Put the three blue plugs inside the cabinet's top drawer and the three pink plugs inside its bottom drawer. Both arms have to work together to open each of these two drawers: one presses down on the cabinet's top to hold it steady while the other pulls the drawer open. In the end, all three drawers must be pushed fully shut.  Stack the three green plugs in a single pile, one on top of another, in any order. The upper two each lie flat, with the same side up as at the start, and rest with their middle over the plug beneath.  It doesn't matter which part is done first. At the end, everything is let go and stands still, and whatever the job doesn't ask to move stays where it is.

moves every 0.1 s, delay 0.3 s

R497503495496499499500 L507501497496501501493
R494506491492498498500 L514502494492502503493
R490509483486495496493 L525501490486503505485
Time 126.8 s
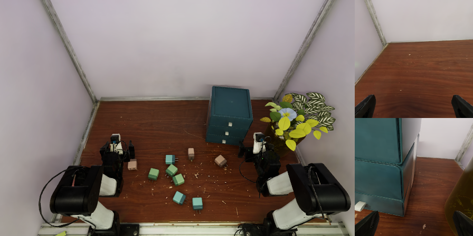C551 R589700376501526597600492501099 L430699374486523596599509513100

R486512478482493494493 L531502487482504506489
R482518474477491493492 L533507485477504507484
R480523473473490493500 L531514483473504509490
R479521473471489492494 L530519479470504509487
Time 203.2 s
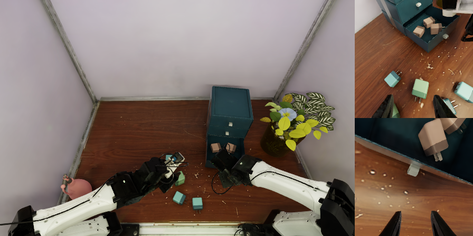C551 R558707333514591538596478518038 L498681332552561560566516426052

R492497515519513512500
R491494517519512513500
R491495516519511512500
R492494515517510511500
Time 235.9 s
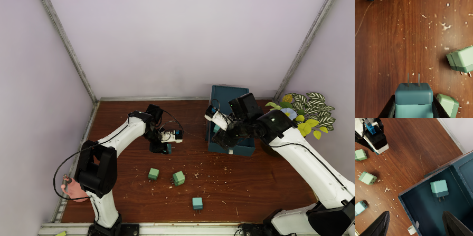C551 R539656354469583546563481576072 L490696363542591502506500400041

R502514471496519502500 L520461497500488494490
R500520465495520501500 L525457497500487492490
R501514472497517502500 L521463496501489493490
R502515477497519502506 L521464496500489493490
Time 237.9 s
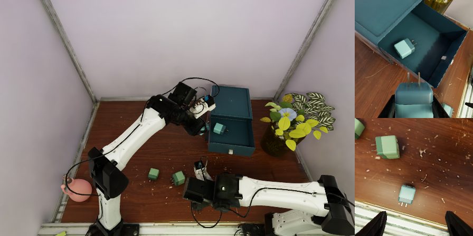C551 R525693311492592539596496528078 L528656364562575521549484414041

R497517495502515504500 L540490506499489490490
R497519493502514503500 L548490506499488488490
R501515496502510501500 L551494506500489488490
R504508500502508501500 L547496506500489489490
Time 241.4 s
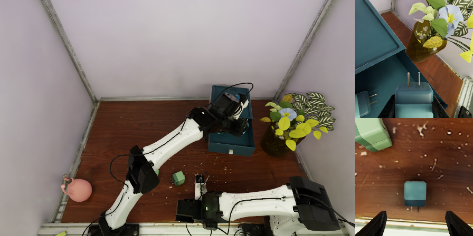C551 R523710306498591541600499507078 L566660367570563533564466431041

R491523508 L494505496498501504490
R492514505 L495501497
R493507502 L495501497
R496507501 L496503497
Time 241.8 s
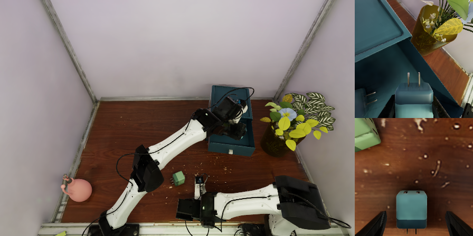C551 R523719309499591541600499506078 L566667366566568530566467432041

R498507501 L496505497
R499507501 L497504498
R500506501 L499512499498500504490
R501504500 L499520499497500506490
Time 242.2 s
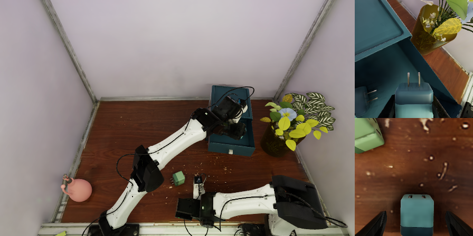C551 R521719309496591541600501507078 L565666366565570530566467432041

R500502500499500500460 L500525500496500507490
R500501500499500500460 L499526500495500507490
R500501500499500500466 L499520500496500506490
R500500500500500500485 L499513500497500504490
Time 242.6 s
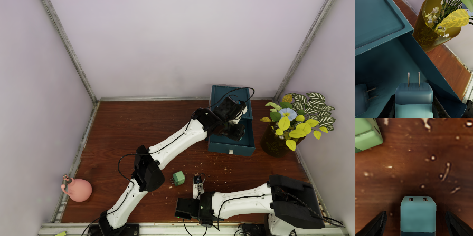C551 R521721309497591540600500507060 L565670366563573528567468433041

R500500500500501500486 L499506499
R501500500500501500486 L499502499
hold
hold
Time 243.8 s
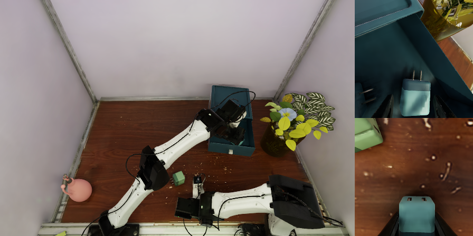C551 R521721309497591540600501507040 L565675366559577525568470434052

L500470499505499491500
L499450499508499486500
L499441500509499485500
L492435498510498484500
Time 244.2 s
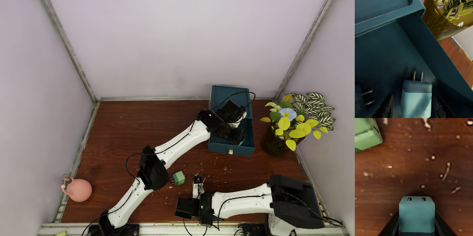C551 R521721309497591540600501507040 L565678366558578525569470434052

L485438495510498485500
R500495498 L472451490507497490508
R500489497 L464456489506496493508
R500484495 L460462490505495495505
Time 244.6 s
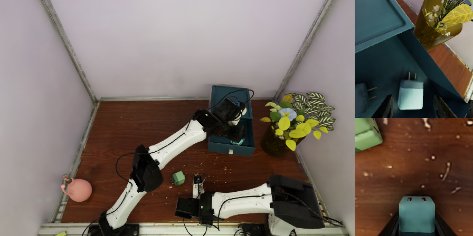C551 R521721309497591540600501506040 L563667364565570530566468432052

R500475494 L456470491503495497507
R498465494 L455477491502495498507
R495458493500499504490 L453483490501495499500
R496466495500499504490 L465485492501496499500
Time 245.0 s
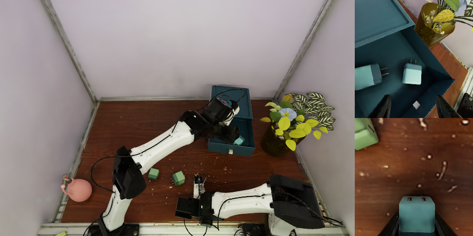C551 R523720309500592540600498505040 L552660360565569533567469433062

R500465498499499504490 L465488491500496499506
R502463501499499504490 L462492489499496500506
R501456504499499506490 L453499486497496502500
R499462504499499506490 L463495489498497501500
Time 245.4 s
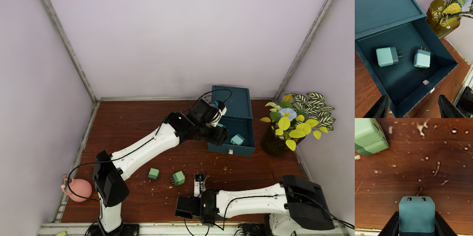C551 R522712308497592539600501505040 L541658357562570535570470436068

R502461509499499506490 L463497488498497501500
R505460512498499506490 L461503486497497503500
R506453515498499507490 L454510483495497505500
R503459511499498507490 L463504487496498503500
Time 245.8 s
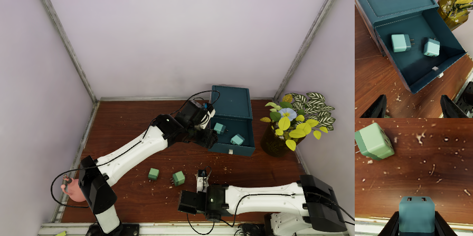C551 R523702309493592538600506503040 L530659355559573536574470439071

R504460511499497506490 L464506486496498503506
R507462512499497505490 L464510484495498503506
R509456517499498506490 L457517482493497505500
R506461512500497506490 L466512485494498503500
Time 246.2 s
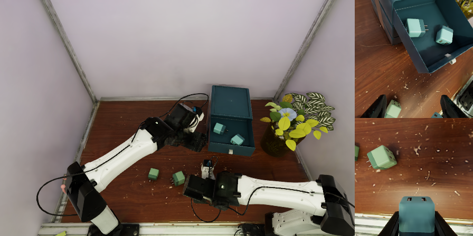C551 R525692313490593536599511500040 L519663352553577535578472443073

R507461513500496505490 L467513485494498503500
R510462514500496503490 L467516484494498504500
R512458519500497504490 L461523482493496506500
R509464514501497504490 L469516485494497505500
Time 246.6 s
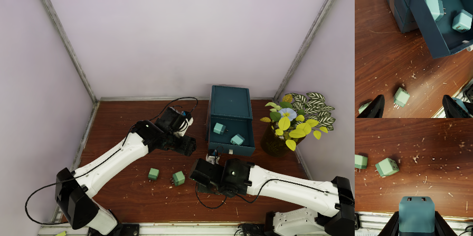C551 R528683319487593535599515498040 L509668350547582532581473448076

R509466514501496503490 L470518486494497505500
R511466516501495502490 L468521487495496506500
R513460521502496503490 L462528485494495508500
R510469517502496503490 L469521487495496506500
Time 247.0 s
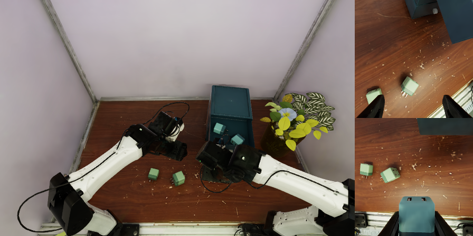C551 R532674325487593534599516495040 L500675347541587529585476453076

R509474517501495502490 L471521489496496507500
R510476520500495501490 L470524491496495508500
R511470527501496502490 L465531489496493510500
R508474521502496502490 L472523491497494508500
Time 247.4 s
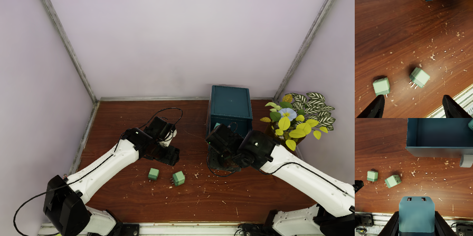C551 R536665332485593534598518494040 L491683344533591524588479458076

R507478521502495503490 L473523493498494508500
R508481524501495504490 L473525495499493509500
R509480533501496505490 L469533495498491511500
R504482525502495504490 L475525495499493509500
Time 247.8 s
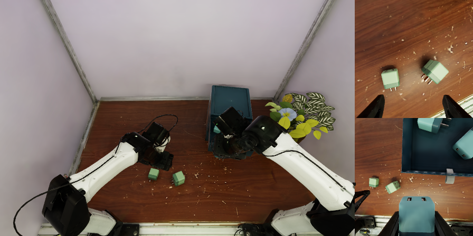C551 R541660340485593534598519492040 L483692342523595521592486463076

R500487524502494506490 L480520498500493507500
R498491524502493507490 L483518499500494506500
R498491528502494509490 L483520498499493506500
R498491529503496508490 L483519496499494506500
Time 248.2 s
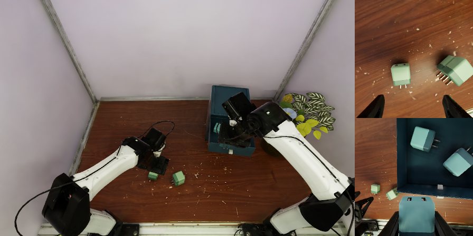C551 R545657350484593532597521489040 L477700341513597520594494468076

R493488522505495508490 L486514496499494505500
R491487519506494508490 L489509497500495503500
R491487517506495508490 L492506497500496502500
R491488518506496508490 L493505496499497501500
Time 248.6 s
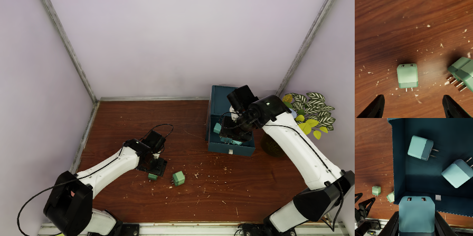C551 R547659357480594528596524487040 L474704341508598520596499470076

R491489518506496507490 L493505495499497501500
R491489517506496507490 L493505495498497501500
R492488517506496507490 L493505494498497501500
R492488517506496506490 L494503495499497501500
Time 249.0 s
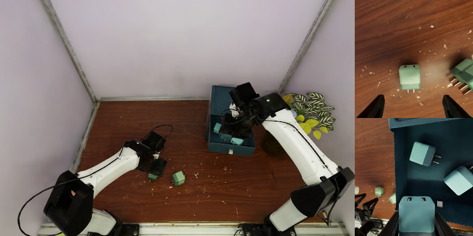C551 R547660360476593527595528488040 L474705341507598521596499471076

R492487515506496506490 L496502496
R492487512507496505490 L497499498
R492486509507496504490 L499497499
R492486508507496504490 L500497500
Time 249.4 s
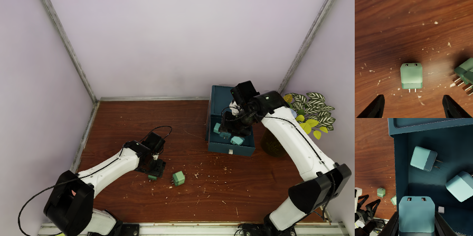C551 R547661363474593526594530487040 L472706340505598519596500474076

R493486507507496504490 L500497500
R493486507507497504490
R494487507506497503490
R496489505505498502490
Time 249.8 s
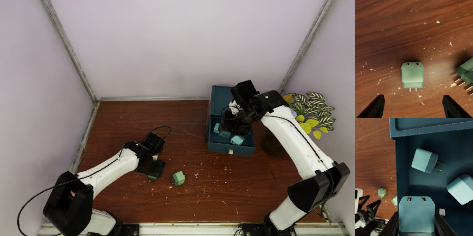C551 R547660363472592527594532489040 L472706340505598520597500474076

R498492502503499501490
R499498500
hold
hold
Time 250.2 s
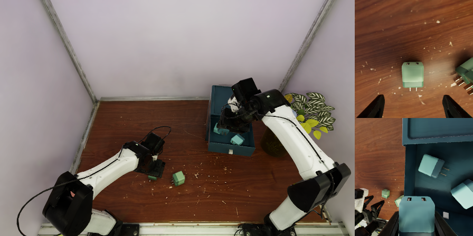C551 R545658365469590531594535492040 L472706340505598520597500474076

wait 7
R502500500502501498490 L501511502
R503500500504502495490 L501523504
R504501501506503492490 L501533505
R504504502508504490490 L501540506
R505506503507504489490 L502538508
R507507505507505489490 L503535509
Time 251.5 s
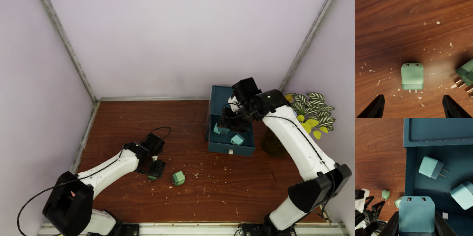C551 R545656365472590534594533493040 L472709340505598520597500474076

R506506506505505492490 L503524508
R506505504503504495490 L502515506
R504504503502503497490 L502508504
R503504502501502498490 L500508502
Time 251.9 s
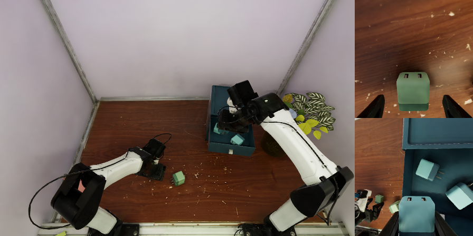C551 R546657365480590540597524493040 L472719341505598519597500475076

R502504501 L499508500
R502504501 L499508499
R501517500498501497490 L498508498
R501528500495501497490 L499506498
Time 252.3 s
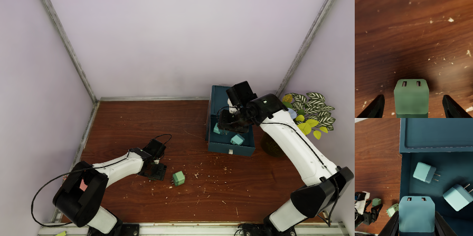C551 R547657366482589542597523492040 L473719343506597522597500475076

R500534500493500496490 L499503499499500500460
R499533502494500497490 L500501499499500500460
R498523504496500498490 L501500499499500500467
R498517504497500498490 L501500499499500500485
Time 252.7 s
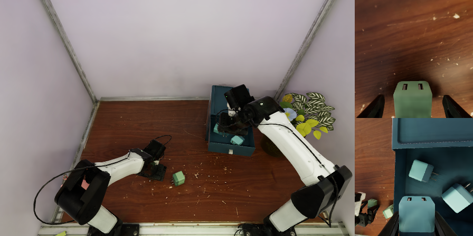C551 R547664365485591538598520490040 L472721342505598520597500474059

R498510504 L501500499499500500486
R498509504 L501500499499500500486
R498509502497500499490 L500491498
R499509502497500499490 L500483497
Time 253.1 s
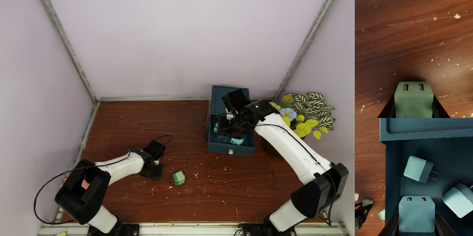C551 R547667365486592537598519490040 L472721343505598520597500475041

R499508501497500499490 L500468495500501500490
R499505501 L503454495
L504457498503502499490
R500507499498500500490 L510457495502504500490
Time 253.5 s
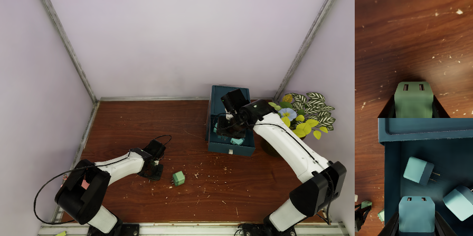C551 R547669366487593536598518490040 L471720341503598517597501474041

R500513499497500499490 L514461489500507502490
R500517499496500499490 L515462488500508502490
R500519499496500498490 L521461490501510501490
R500517500496500499490 L525463489501511500490
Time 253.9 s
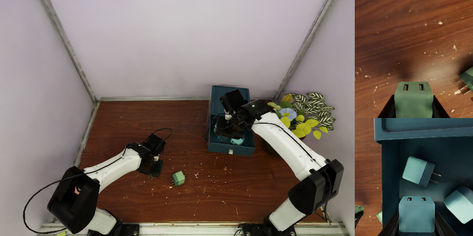C551 R547671366488593534598517489040 L475707340505598518595501469041

R499515500 L530465488501513500490
R499512500498500499490 L536475488500514499490
R500511500 L538487488499515499490
R499508500 L537494489499514499490
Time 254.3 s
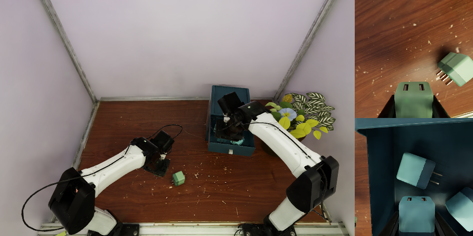C551 R547675366490594531598515489040 L483698338508598519592500460041

R500506499 L536500492500513499490
R500505499 L536502497502512499490
R500504499 L527500500503508498490
R500503499 L518496502503505498490
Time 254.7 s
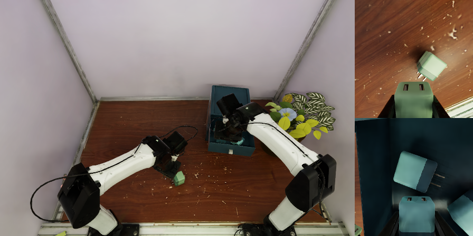C551 R547677366490595530598514489040 L494697335509598515585500447041

R500503499498500500514 L510491504503502497490
R500502499498500500511 L508490504503501497490
R500502499498500500509 L508491504503501497490
L507492503503501497490
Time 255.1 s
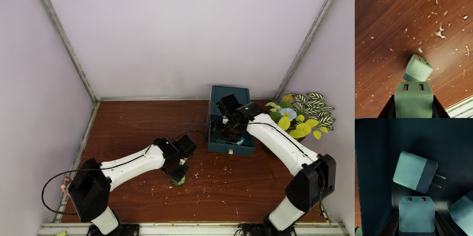C551 R547678366490595530598514489042 L498699334509599514581500442041

L506492503503501497490
L505494502502501498490
R501489499501500501500 L503495501
R501480499504500502500 L502496501
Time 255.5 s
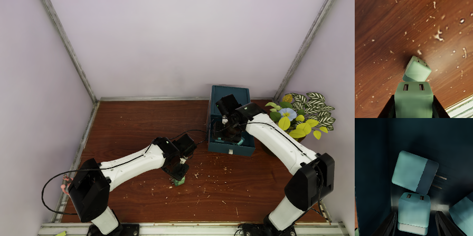C551 R547679366490595529598514489051 L500698334511598515581500441041

R500465500507500503500
R500454500510500505500
R501455499509500505500
R502452493512500503500
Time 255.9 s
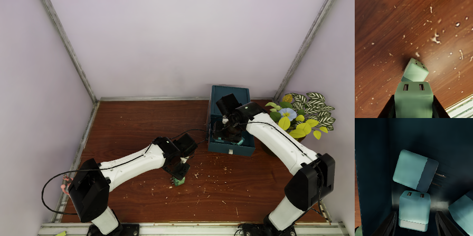C551 R547677366490595530598514489051 L501698335512598516581500441041

R503452487512500501500
R503462488510501500500
R506467478513502497494
R510475469515504493494
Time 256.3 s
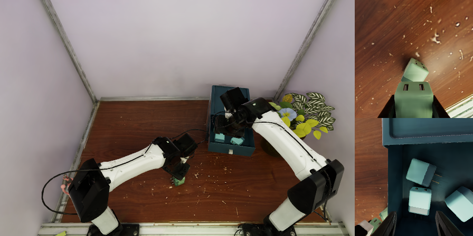C551 R546665366486592538598519491051 L501698335512598516581500441041

R511482468514504492500
R515491469514506491500
R519503471514508490500
R521512469513509488500
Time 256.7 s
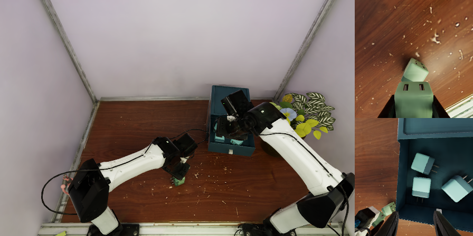C551 R545658356488587547599516495046 L501697335512598516581500441041

R518516475513508490500
R517516485513508493500
R516517492512508495500
R512513496511507497500
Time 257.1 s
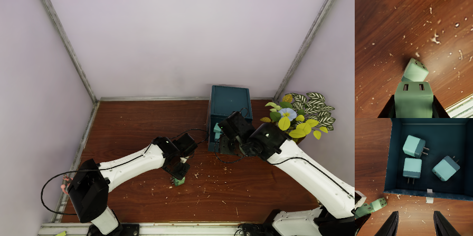C551 R549662344499584554600505494046 L501697335512598516581500441041

R508505500510506499500
R506503503509505500500
R506503504508504501500
R505505504507503501500
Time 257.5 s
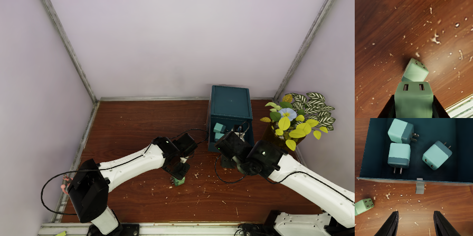C551 R552670340507581558599499490046 L501697335512598516581500441041

R504504504506502501500
R503502505506502501500
R503502504506501501500
R504502504506501501500
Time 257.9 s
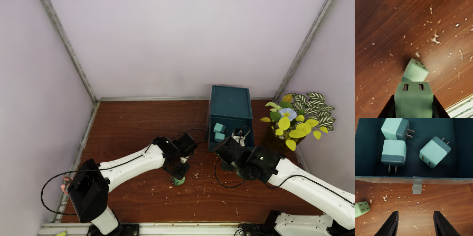C551 R553673339508580559599499488046 L501697335512598516581500441041

R504501504506501501500
R503498504506501500500
R503496504505501500500
R503495504505501500500
